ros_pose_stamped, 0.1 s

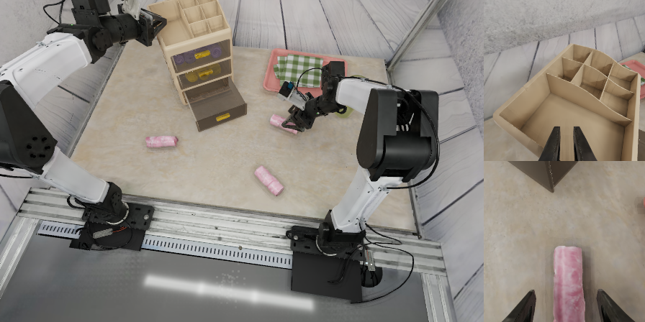R 378 -171 61, 16 59 -79, 95 -30 -3, 62. L 486 230 289, 82 -44 -35, -48 -88 -2, 13. Camera -102 -77 708, 42 6 -91, 14 -99 0
right_pose: {position: {x: 0.3781, y: -0.1706, z: 0.0609}, orientation: {x: -0.768, y: -0.555, z: -0.251, w: 0.200}}
right_gripper: {position: 0.0618}
left_pose: {position: {x: 0.4858, y: 0.2304, z: 0.2893}, orientation: {x: 0.796, y: -0.209, z: 0.553, w: 0.133}}
left_gripper: {position: 0.0126}

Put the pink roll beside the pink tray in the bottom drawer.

right_pose: {position: {x: 0.3833, y: -0.1660, z: 0.0261}, orientation: {x: -0.773, y: -0.550, z: -0.250, w: 0.193}}
right_gripper: {position: 0.0609}
left_pose: {position: {x: 0.4849, y: 0.2321, z: 0.2708}, orientation: {x: 0.811, y: -0.202, z: 0.532, w: 0.136}}
left_gripper: {position: 0.0119}
